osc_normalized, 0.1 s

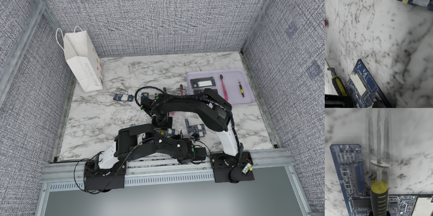R 178 18 18, -14 1 -99, -16 -99 2, 8. L 131 -36 15, 71 14 -70, -64 -30 -71, 0. Camera -169 23 902, 48 -1 -88, -6 -100 -2

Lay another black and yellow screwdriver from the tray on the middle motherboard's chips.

[0.003, -0.009, 0.014, 0.000, 0.000, 0.000, 0.41, 0.000, 0.000, 0.000, 0.000, 0.000, 0.000, 1.00]
